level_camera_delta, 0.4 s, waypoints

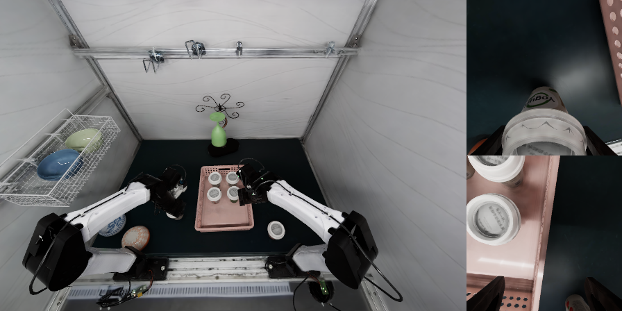R 87 665 315, -2 95 30, 99 -3 15, 86. L -268 711 277, 3 100 5, 92 -1 -40, 71. Camera 794, 0 76 65, 100 0 0

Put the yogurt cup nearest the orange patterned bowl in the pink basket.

R592500388475470495499 L512409498501501500497
